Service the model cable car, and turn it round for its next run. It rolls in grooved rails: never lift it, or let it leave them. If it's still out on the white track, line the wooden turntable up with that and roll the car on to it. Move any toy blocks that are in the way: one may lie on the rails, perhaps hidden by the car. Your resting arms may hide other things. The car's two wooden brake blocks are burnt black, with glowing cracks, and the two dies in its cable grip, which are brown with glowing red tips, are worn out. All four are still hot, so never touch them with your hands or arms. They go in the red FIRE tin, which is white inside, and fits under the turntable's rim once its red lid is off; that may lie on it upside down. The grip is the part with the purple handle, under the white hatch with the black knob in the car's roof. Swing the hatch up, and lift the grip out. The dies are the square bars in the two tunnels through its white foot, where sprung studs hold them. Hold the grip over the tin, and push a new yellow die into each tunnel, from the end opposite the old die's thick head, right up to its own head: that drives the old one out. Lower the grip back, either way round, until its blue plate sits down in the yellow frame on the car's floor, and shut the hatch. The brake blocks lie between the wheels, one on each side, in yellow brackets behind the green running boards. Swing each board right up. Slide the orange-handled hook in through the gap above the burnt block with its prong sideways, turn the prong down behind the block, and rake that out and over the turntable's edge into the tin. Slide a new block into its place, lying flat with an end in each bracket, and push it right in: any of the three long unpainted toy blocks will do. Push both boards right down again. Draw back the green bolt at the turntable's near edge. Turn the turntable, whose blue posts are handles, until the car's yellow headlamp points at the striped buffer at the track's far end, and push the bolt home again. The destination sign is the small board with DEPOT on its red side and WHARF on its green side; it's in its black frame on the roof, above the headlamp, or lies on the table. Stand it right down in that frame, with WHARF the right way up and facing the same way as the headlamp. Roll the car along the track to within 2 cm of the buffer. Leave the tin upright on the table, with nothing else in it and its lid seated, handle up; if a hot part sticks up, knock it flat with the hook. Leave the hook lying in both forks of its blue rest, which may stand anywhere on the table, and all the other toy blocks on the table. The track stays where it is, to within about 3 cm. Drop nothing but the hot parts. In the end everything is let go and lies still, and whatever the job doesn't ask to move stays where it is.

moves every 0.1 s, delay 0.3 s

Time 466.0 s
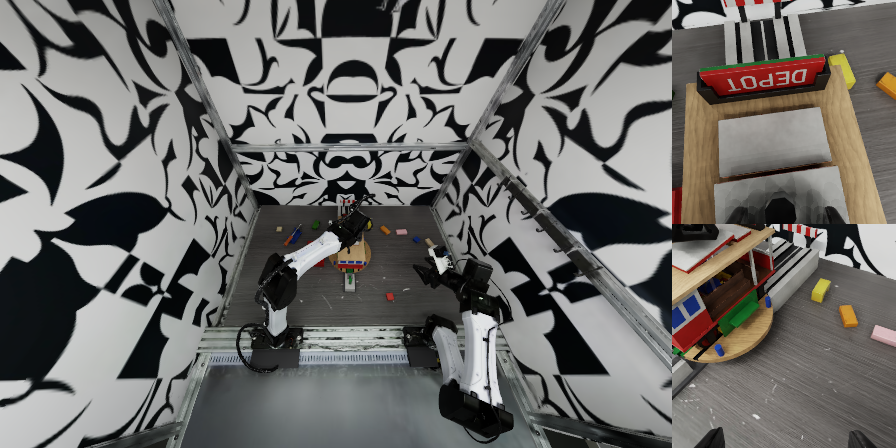C553 R580667334449546573582500557060 L516675377512568572599500483037

L497503501
L499503500
L500503499
L500502499
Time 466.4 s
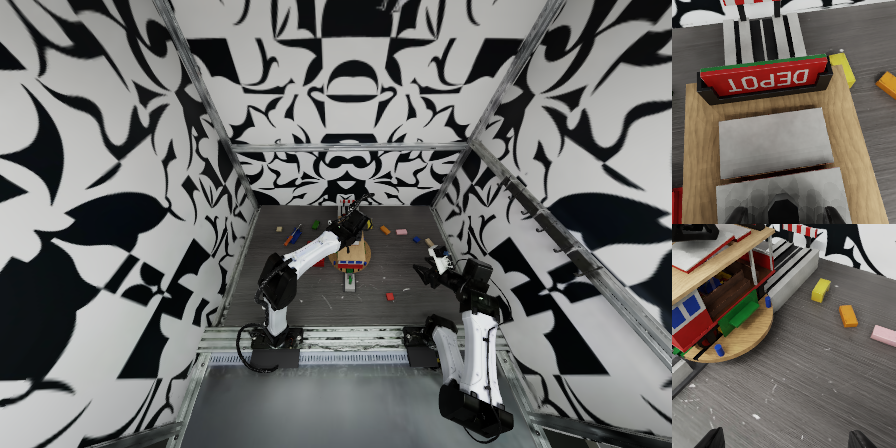C553 R580667334449546573582500557060 L515675377513569571599499483037

hold
hold
L499503500
L499505501
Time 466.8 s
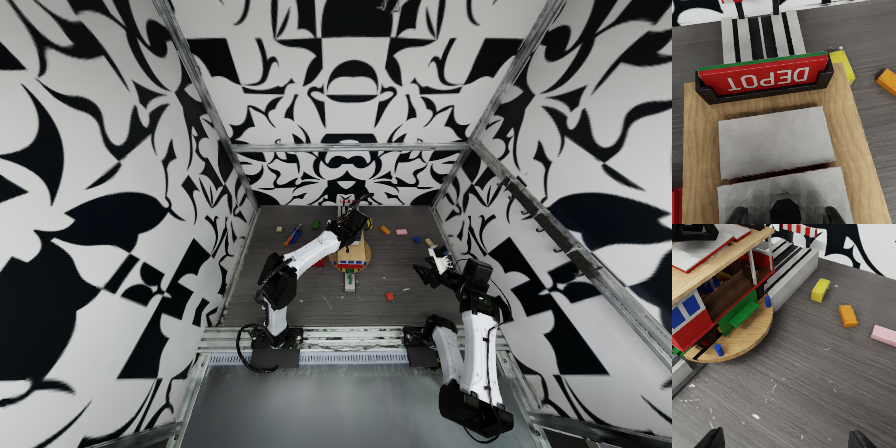C553 R580668334449546573582500557060 L515676377513570571598499482037

L499505501
L499505501
L500505500
L500504500
L500504500
L500503500
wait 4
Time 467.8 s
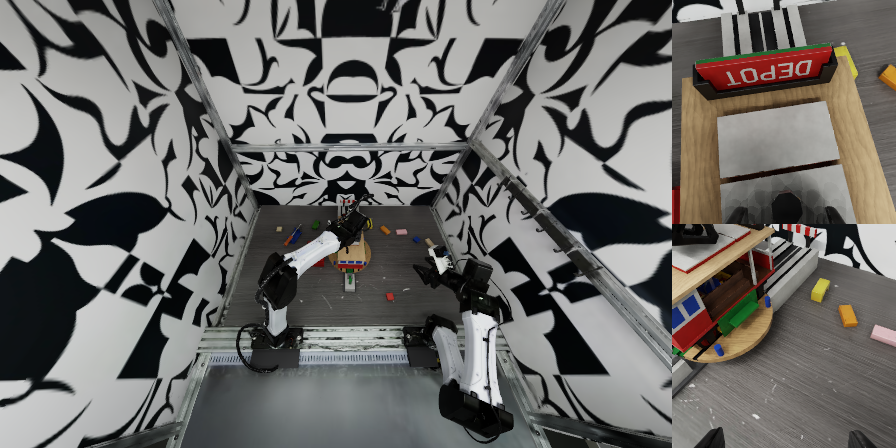C553 R580668334449546573582500557060 L515677377513570570598500482037

L499493495499500501500
L499487490498501502500
L498481488497500502500
L497476488
L490469484499498501500
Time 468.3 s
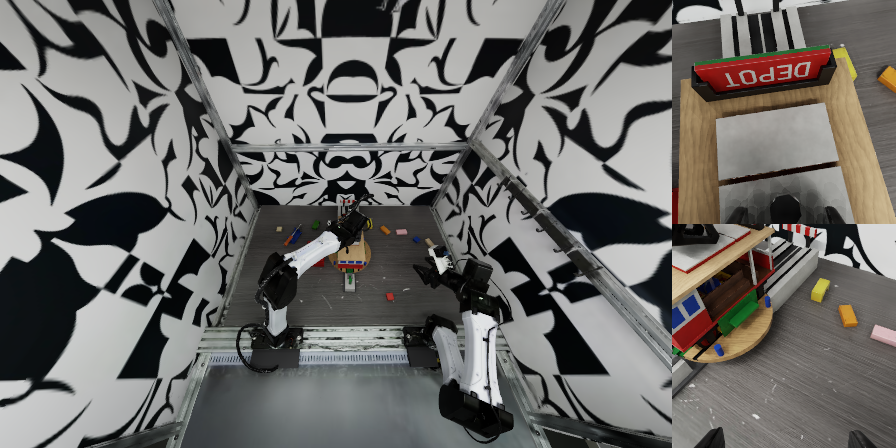C553 R580668334449546573582500557060 L515677377513570570598500482037

L484466477500497501500
L475455465503495500464
L470439457507492497464
L467441447511490495485
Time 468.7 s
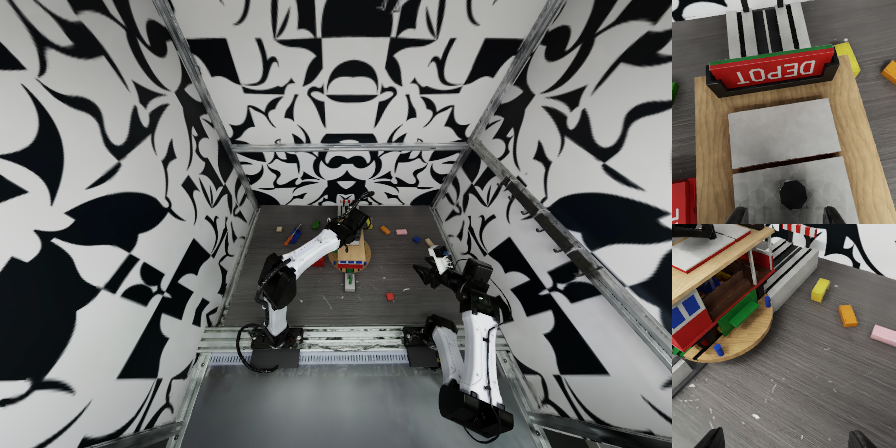C553 R580668334449546573582500557060 L513675376511573568598502482037

L466453442511488494500
L473483438510487494500
L480503439509487494500
L492524444508489495500
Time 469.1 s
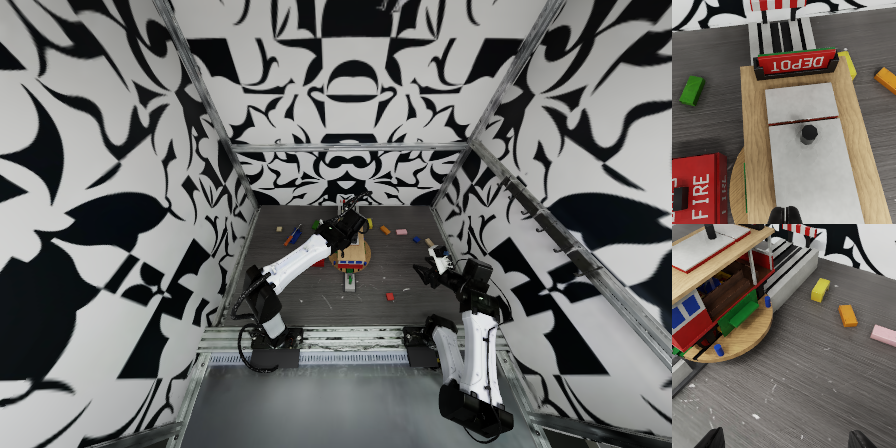C553 R580668334449546573582500557060 L507660363510567573599499486000

L502532453509489494500
L511539465509491494500
L517543472509492494500
L519542483507493496500
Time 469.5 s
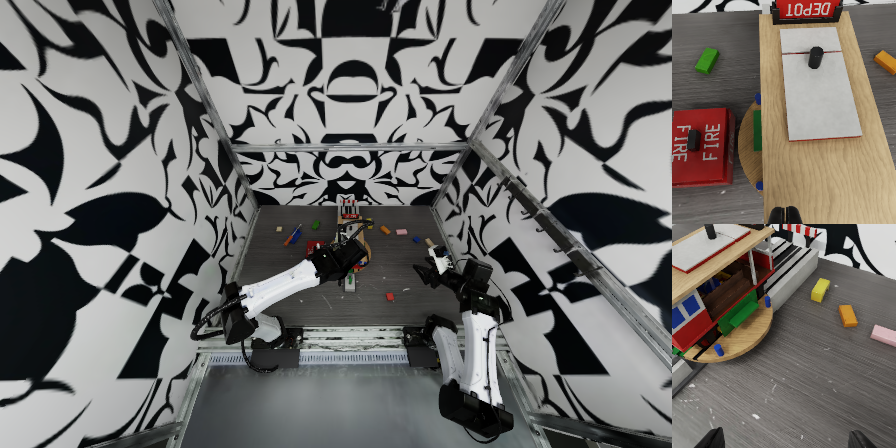C553 R580668334449546573582500557060 L504665342508563577600498491000

L521541490506494499500
L516530496505495500500
L511520499505496500500
L505506500504497499500
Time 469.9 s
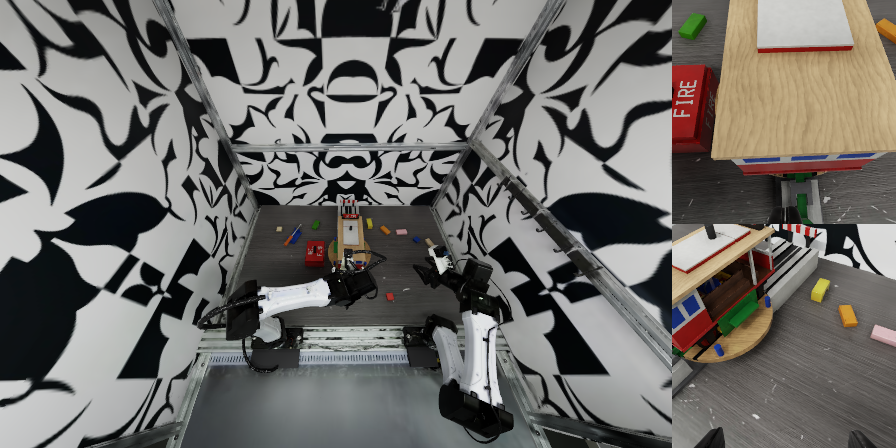C553 R580668334449546573582500557060 L510683331506560579600499493000

L500498501504497499500
L497494500504497500500
L496494500503498501500
L496495499503498502500
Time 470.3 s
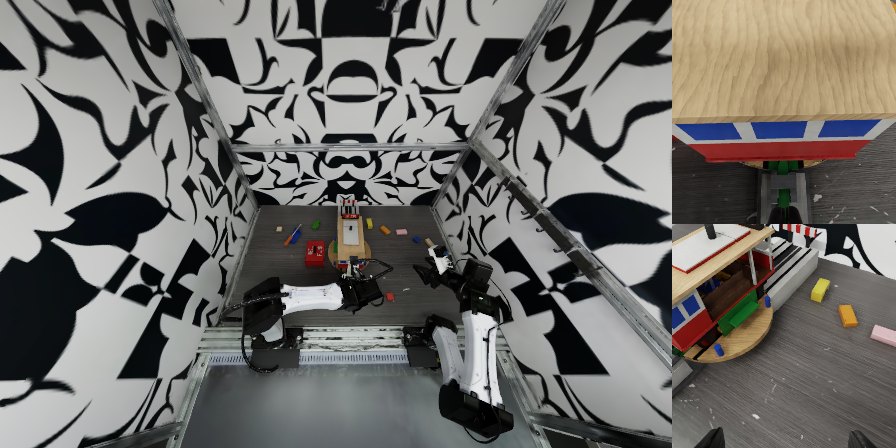C553 R580667334449546573582500557060 L515692331504560580600499495000

L496495499503498502500
L496496499502499502500
L496497499
L497498500
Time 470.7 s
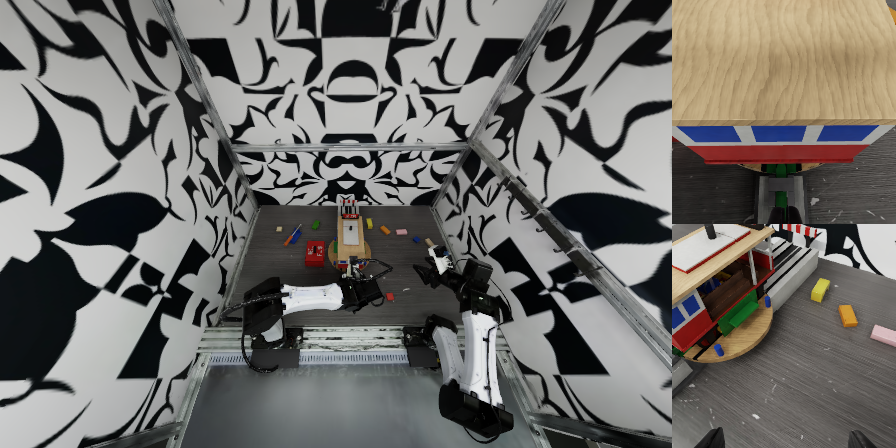C553 R580667334449546573582500557060 L515691331504558581600498497000

L499498500
hold
L501498500
L502498500
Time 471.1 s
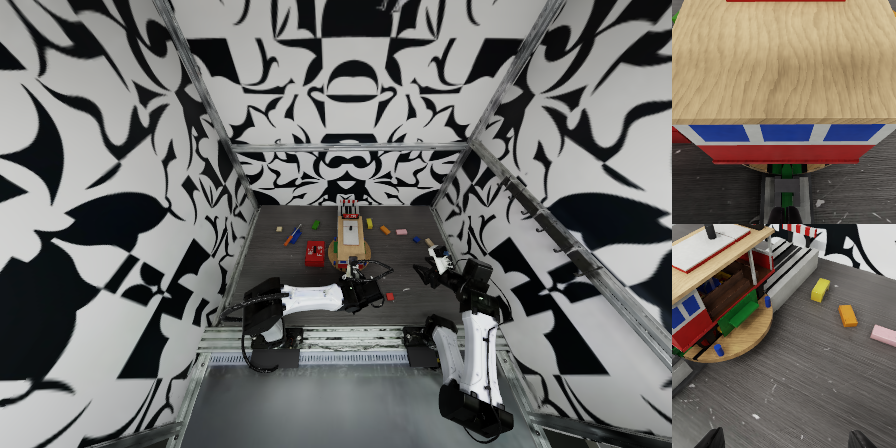C553 R580667334449546573582500557060 L514691331502557582600500497000

L502498500
L502498500
L502498500
L502498500
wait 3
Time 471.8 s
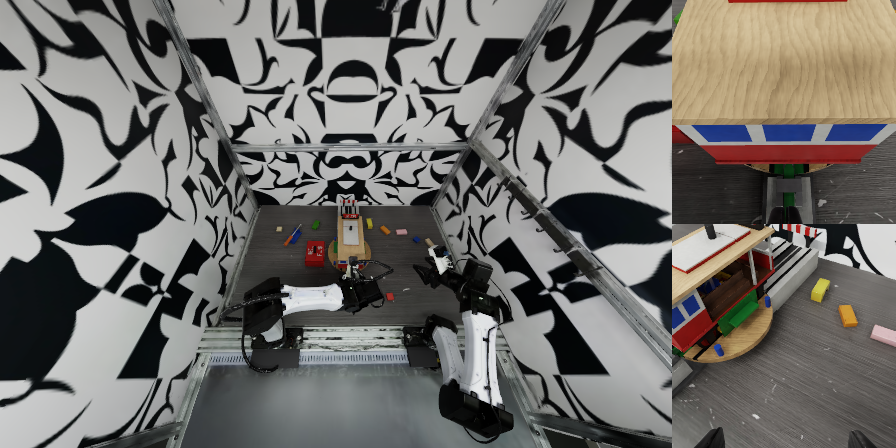C553 R580667334449546573582500557060 L514691331502557582600501497000

hold
L503504509501501499500
L507507518502501497500
L506514523501502499500
L501522525
L500523525499503504500
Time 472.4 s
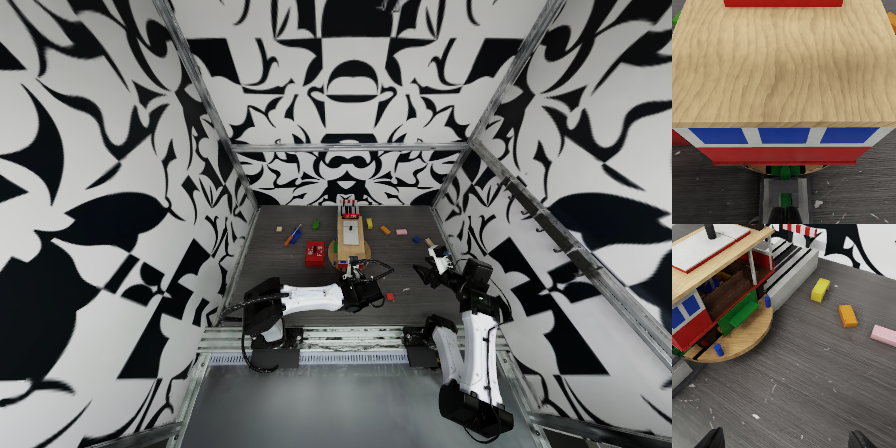C553 R580667334449546573582500557060 L515690331503557582600499497000

L502518526498504503500
L504511532498504502500
L503509538498504501500
L504507543499503500500
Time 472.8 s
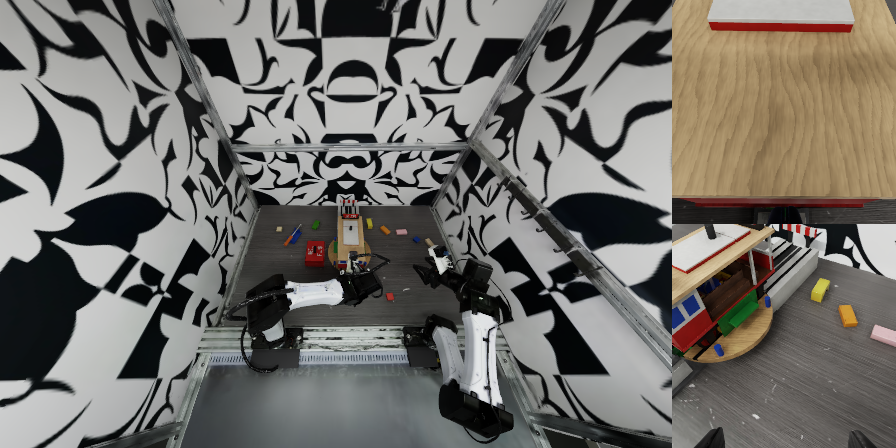C553 R580667334449546573582500557060 L515693340503555584600499498000

L507503544499503499500
L509500544500504498500
L510500544500504498500
L509500544500504498500
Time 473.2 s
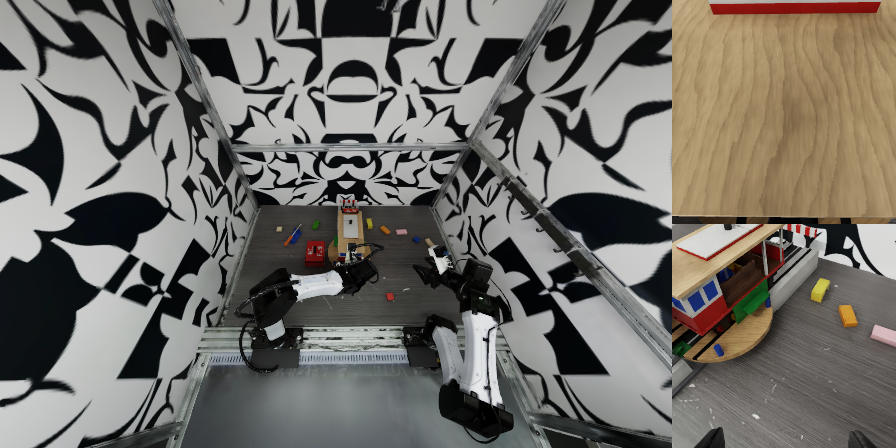C553 R580667334449546573582500557060 L513695350500556583600502498000

L509500545500504498500
L508500545500504498500
L507499545501503498500
L507499542501503497500
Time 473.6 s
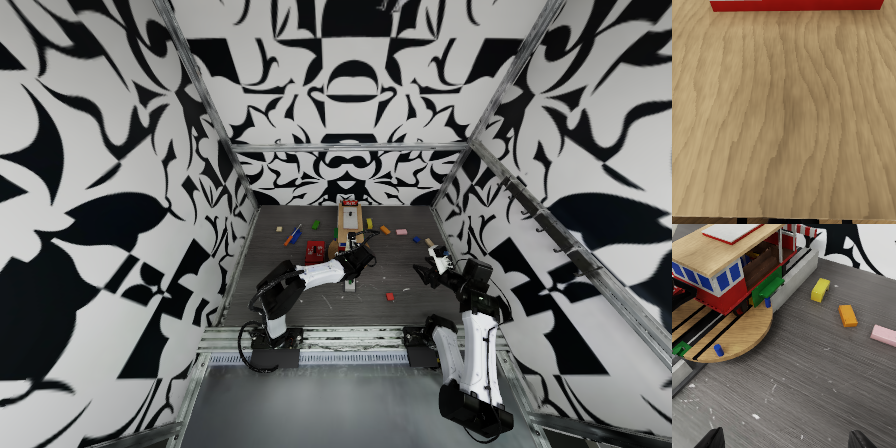C553 R580667334449546573582500557060 L514695363500557582600502499000

L507499538501503497500
L506498530501503497500
L506498525502502497500
L506499517502502497500
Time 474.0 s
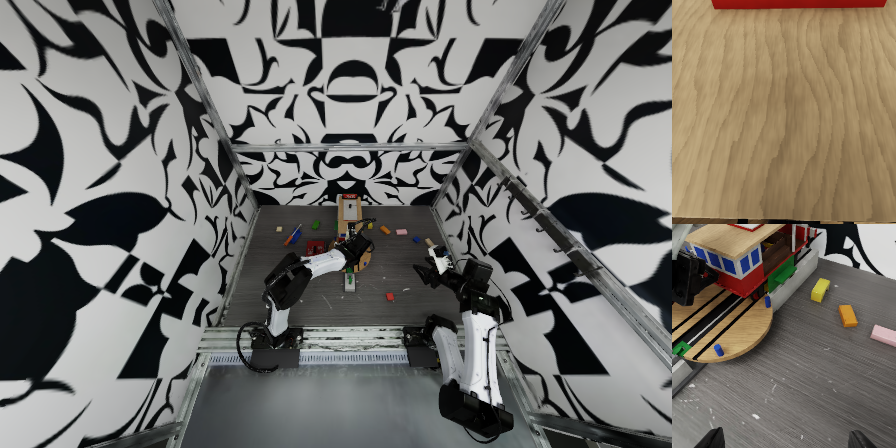C553 R580667334449546573582500557060 L514695376499557582600502500000

L506500512502502497500
L505500509501503497500
L505499508501502497500
L505499508501502497500
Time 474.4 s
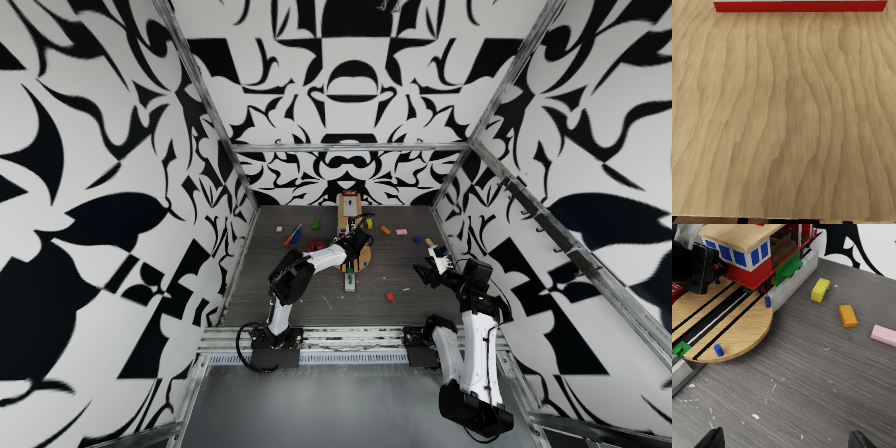C553 R580667334449546573582500557060 L514695381499557582600502500000

L505499508501502497500
L504499507501502497500
L503499505
L502499503
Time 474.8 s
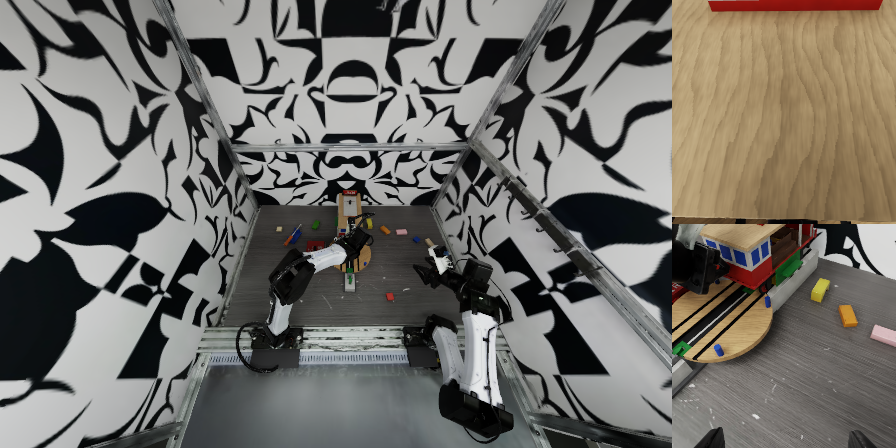C553 R580667334449546573582500557060 L515695382500557582600502499000

L502499501
hold
hold
hold
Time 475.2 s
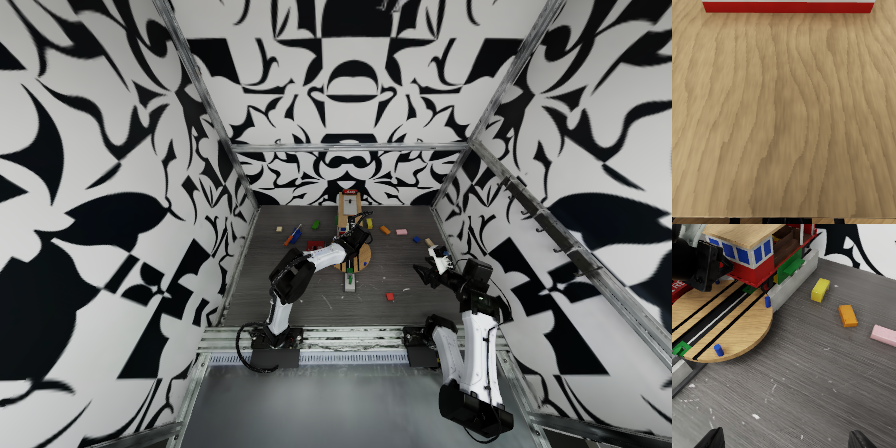C553 R580667334449546573582500557060 L515695384502556583600500498000

hold
L500499489
L500496479
L499495473
L497493470
L492486466500500501500
L486482462499500502500
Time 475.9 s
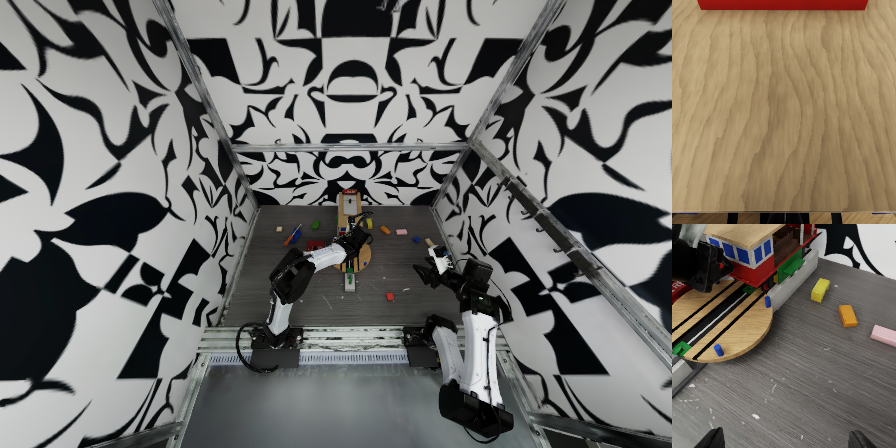C553 R580667334449546573582500557060 L516696382503557582600500497000

L471478452498502504540
L461475446497503504540
L449474446496504505540
L445474450496504505540
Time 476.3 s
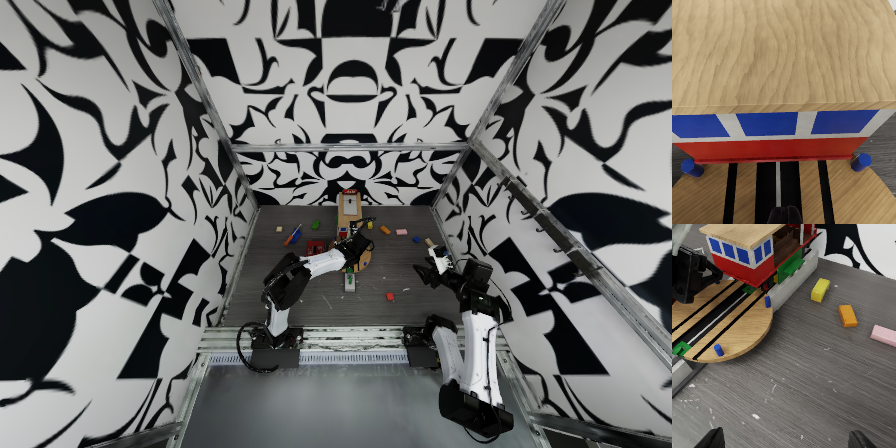C553 R580667334449546573582500557060 L516693374506557582600500493008

L443479451495506506540
L443486451493507507526
L441490453492507508509
L441491454492508508500
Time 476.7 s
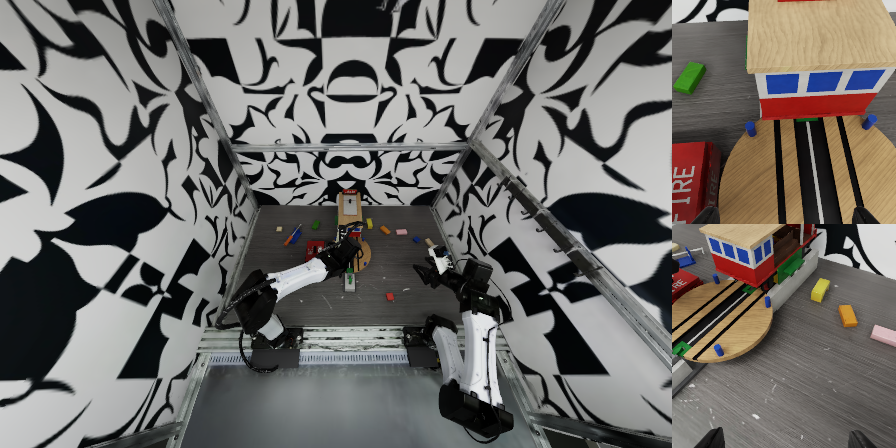C553 R580667334449546573582500557060 L503681359509556582599499490074

L443492453491509508500
L445494453491510508500
L449495452490512508500
L452498451490513508500
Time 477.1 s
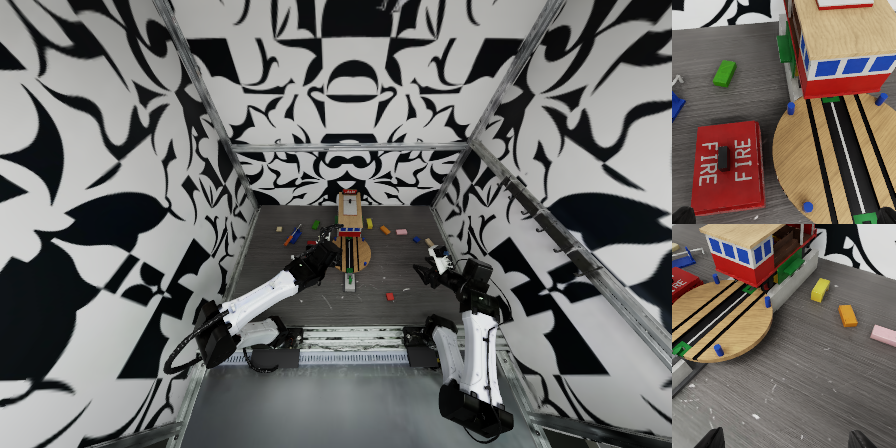C553 R580667334449546573582500557060 L486670348514557581599499484090

L455494453491513506500
L457485456494512503500
L462480462496509501500
L469482466498508501500
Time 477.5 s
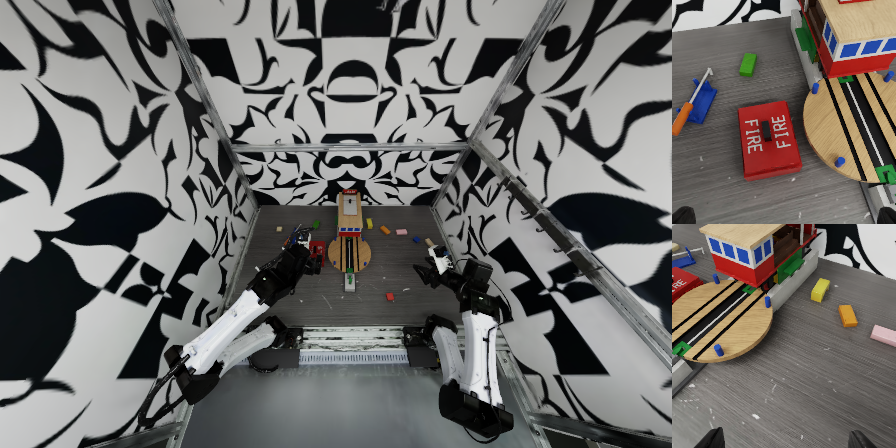C553 R580667334449546573582500557060 L469662336519559579597500477090

L479491472497507501500
L485496476496505501500
L491498481497504501500
L494497485498503500500
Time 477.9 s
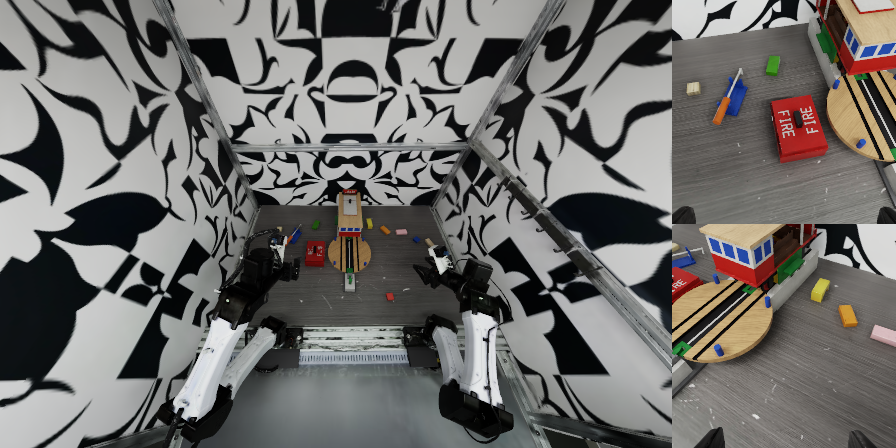C553 R580667334449546573582500557060 L453652328518556581598500478090

L498500488499503500500
L502502490499503499500
L506502491499504499500
L505502492499503499500
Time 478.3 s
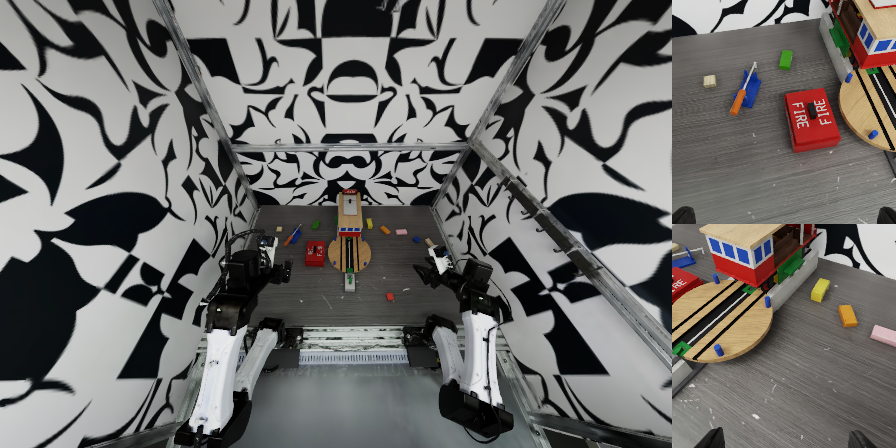C553 R580667334449546573582500557060 L447649325516557580598501481090

L504502493499503499500
L504502493
L504501494
L502501496
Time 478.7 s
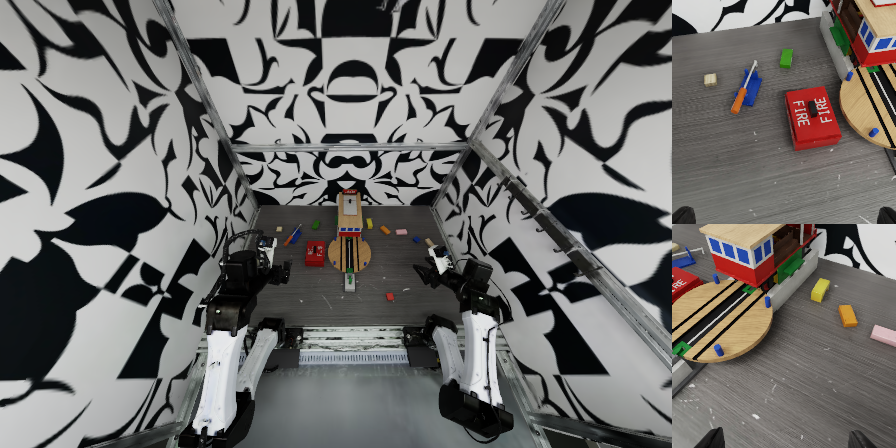C553 R580667334449546573582500557060 L447650324516558580598501480090

L501501498
hold
hold
hold
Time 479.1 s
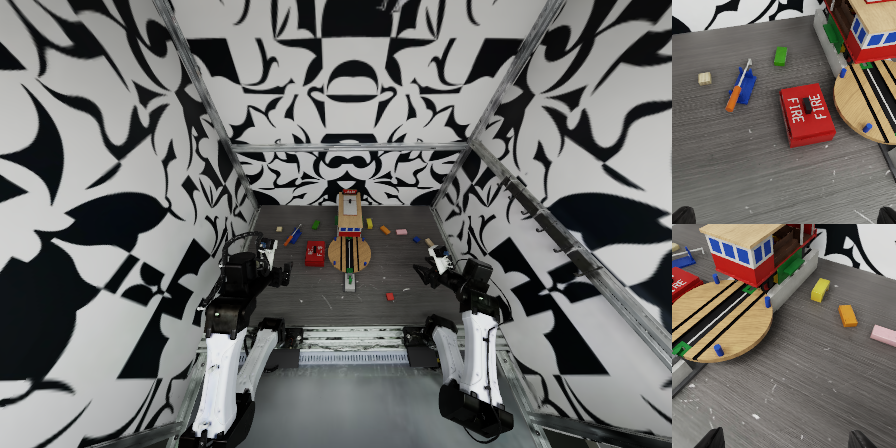C553 R580667334449546573582500557060 L448650323518558579597500478090

hold
hold
hold
hold
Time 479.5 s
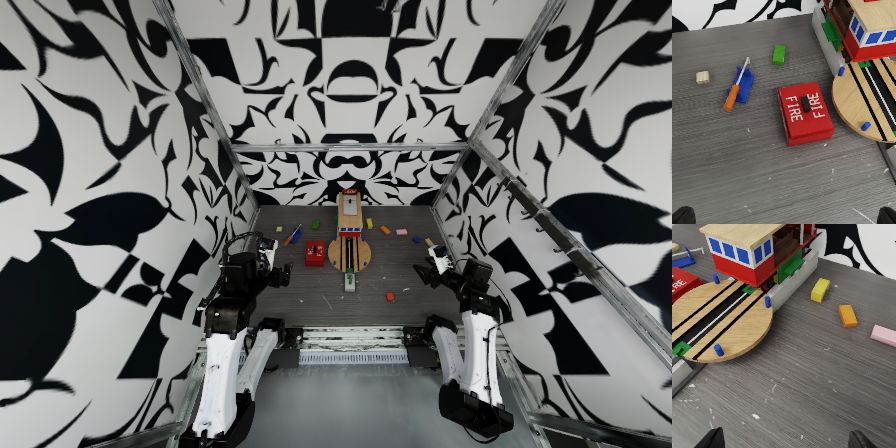C553 R580667334449546573582500557060 L448650323519558579597500477090

hold
hold
hold
hold
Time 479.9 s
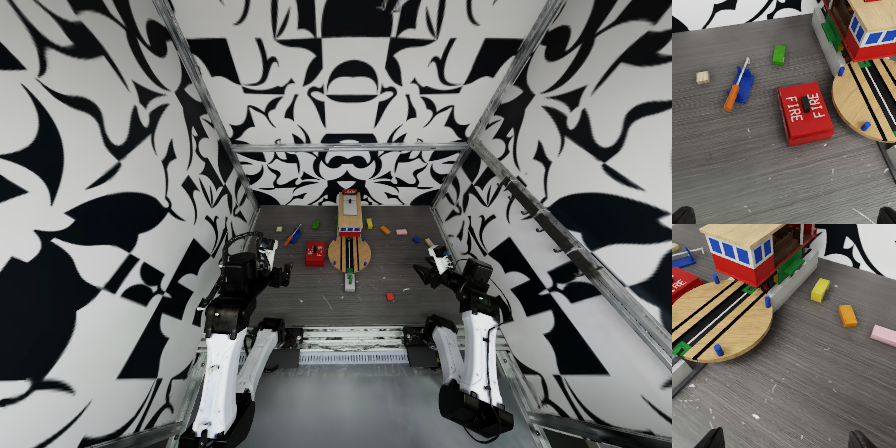C553 R580667334449546573582500557060 L448650323519558579597500477090

hold
hold
hold
hold
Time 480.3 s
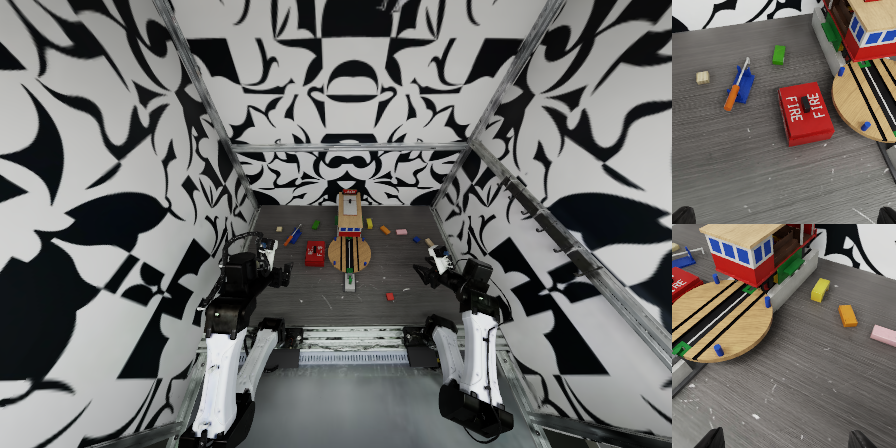C553 R580667334449546573582500557060 L448650323519558579597500477090

done
